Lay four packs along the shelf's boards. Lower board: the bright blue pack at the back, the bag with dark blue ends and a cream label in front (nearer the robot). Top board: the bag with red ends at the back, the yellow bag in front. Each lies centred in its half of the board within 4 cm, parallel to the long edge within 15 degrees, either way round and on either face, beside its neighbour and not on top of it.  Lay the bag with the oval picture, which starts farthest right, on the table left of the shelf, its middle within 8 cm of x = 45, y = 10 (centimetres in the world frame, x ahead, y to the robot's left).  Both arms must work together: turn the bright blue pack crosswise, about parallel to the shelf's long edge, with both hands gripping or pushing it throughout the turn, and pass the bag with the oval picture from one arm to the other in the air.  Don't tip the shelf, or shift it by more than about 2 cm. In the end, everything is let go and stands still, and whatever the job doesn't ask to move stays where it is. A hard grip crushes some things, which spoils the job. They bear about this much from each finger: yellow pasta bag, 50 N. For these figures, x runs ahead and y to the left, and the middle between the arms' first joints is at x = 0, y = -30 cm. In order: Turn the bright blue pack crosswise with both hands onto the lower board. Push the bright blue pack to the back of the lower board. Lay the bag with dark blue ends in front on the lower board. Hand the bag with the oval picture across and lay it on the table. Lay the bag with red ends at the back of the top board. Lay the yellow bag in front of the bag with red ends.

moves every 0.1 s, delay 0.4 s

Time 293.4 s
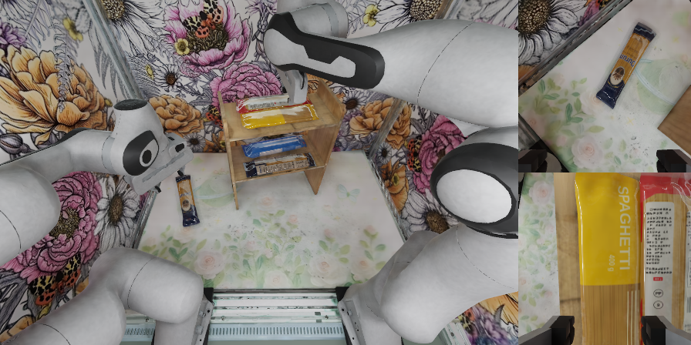C550 R523594408503600509479492597048e584553301 L429643362500600500564500577078e418564245

R572492447
R568494449500497500500
R558497455
R549499462
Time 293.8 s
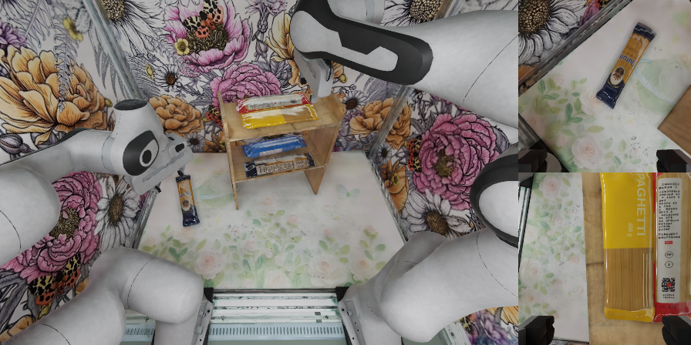C550 R537586402504600508480493598078e592551294 L429643362500600500564500577078e418564245

R536502471
R527504478
R517505485499497499500
R512505489499498498500
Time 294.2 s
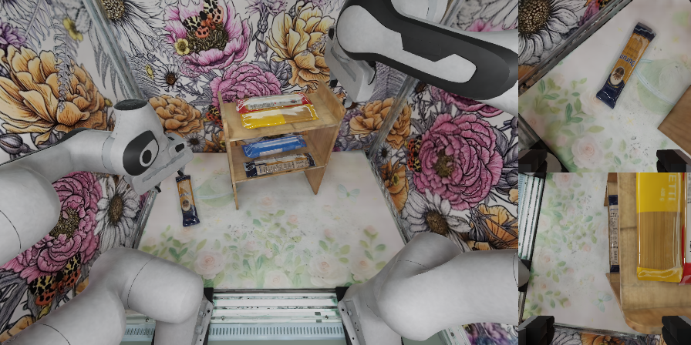C550 R556581390503600508480492598077e605552280 L429643362500600500564500577078e418564245

R509505491499498498500
R509505492
R509504492
R509504492
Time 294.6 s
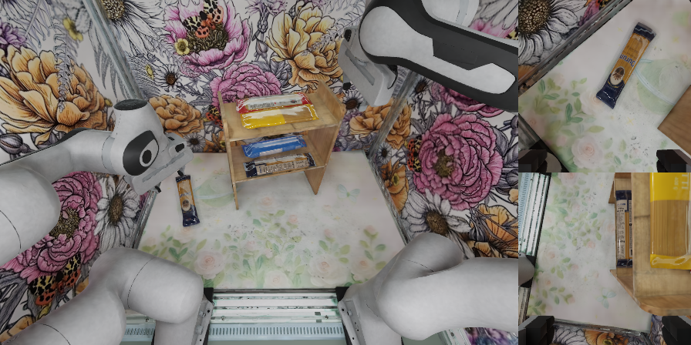C550 R564580384502600509480492598077e611554274 L429643362500600500564500577078e418564245

R509503492
R509503492
R509503492
R509503492
R509503492
R507503493
R505502494
R503501496
R502500498
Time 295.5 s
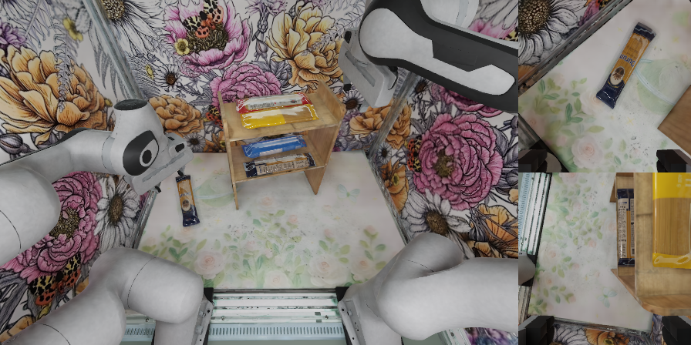C550 R564581384503600508479493598077e612554274 L429643362500600500564500577078e418564245

hold
hold
hold
hold
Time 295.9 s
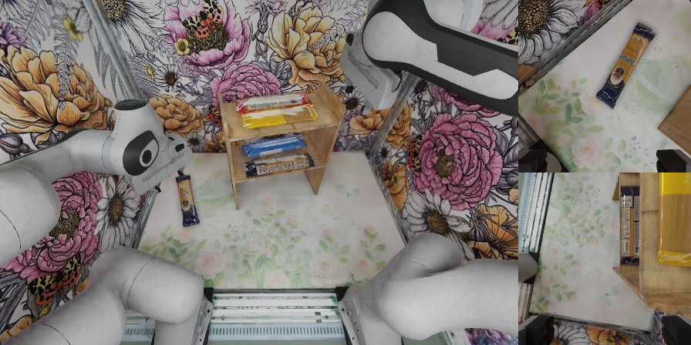C550 R566581382504600508478493597077e613555272 L429643362500600500564500577078e418564245

hold
hold
hold
hold
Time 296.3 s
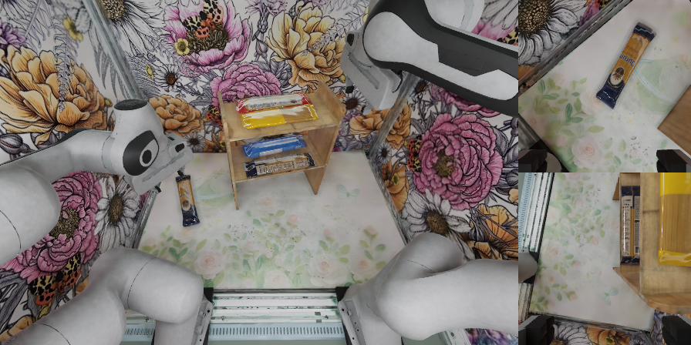C550 R566581382504600508478493597077e613555272 L429643362500600500564500577078e418564245

hold
hold
hold
hold
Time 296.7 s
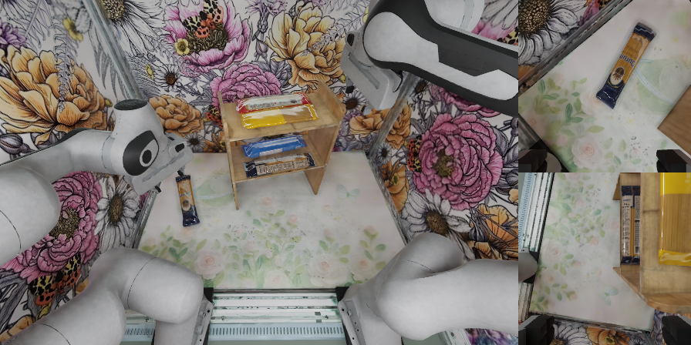C550 R566582382504600508478493597077e613555272 L429643362500600500564500577078e418564245

hold
hold
hold
hold
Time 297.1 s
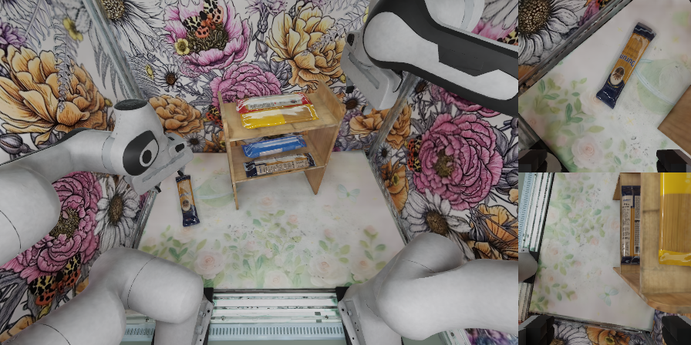C550 R566582382504600508478493597077e613555272 L429643362500600500564500577078e418564245

done
